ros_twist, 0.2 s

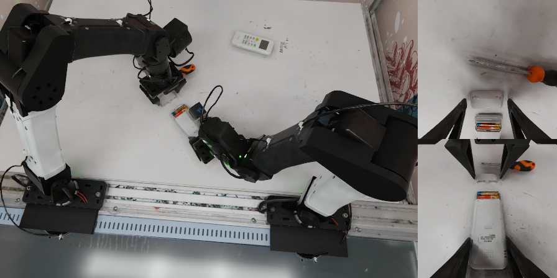R 190 -19 14, 55 53 -64, 69 -72 0, 56. L 301 90 19, 1 -1 -100, 68 -73 1, 65. Camera -112 -70 700, 39 3 -92, 8 -100 0

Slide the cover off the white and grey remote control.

right_twist: {linear: {x: 0.000, y: 0.000, z: 0.000}, angular: {x: 0.00, y: 0.00, z: 0.00}}
right_gripper: {position: 0.040}
left_twist: {linear: {x: -0.001, y: 0.001, z: 0.035}, angular: {x: 0.00, y: 0.00, z: 0.00}}
left_gripper: {position: 0.066}
